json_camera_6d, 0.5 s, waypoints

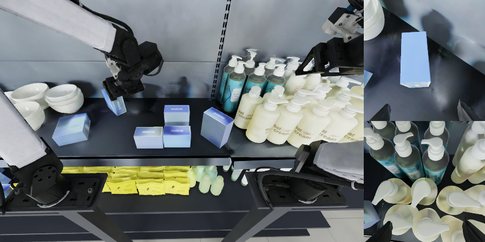R 353 -132 398, -12 12 98, 99 0 12, 76. L -222 -106 546, -50 14 86, 76 -42 50, 71. Camera 404, 1 -75 -66
{"right": {"position": [0.353, -0.132, 0.398], "rotation": [-0.013, -0.993, 0.121, 0.992, 0.002, 0.124], "gripper": 0.076}, "left": {"position": [-0.222, -0.106, 0.546], "rotation": [-0.429, -0.897, -0.105, 0.755, -0.420, 0.503], "gripper": 0.071}}

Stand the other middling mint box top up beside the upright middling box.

{"right": {"position": [0.353, -0.132, 0.398], "rotation": [-0.013, -0.993, 0.121, 0.992, 0.002, 0.123], "gripper": 0.075}, "left": {"position": [-0.238, -0.105, 0.550], "rotation": [-0.441, -0.883, -0.161, 0.716, -0.454, 0.530], "gripper": 0.072}}
